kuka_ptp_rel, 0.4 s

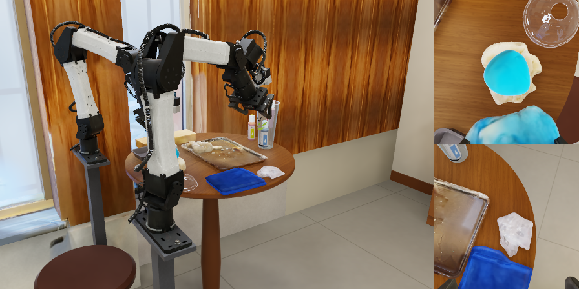R joints 19 88 78 -42 0 0, 391 -174 218, 60 21 -77, 33 -94 0, 79. L joints -57 78 61 -52 0 0, 166 56 141, 19 -30 -93, -84 -54 0, 54. Camera -335 -1098 518, 50 80 -32, 85 -53 0

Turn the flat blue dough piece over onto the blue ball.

R: PTP_REL {A1 0.03, A2 -0.15, A3 0.03, A4 0.17, A5 0.19, A6 -0.34}
R: GRIP(80.2)
L: PTP_REL {A1 -0.03, A2 8.99, A3 0.66, A4 8.46, A5 -0.27, A6 -0.23}
L: GRIP(47.3)
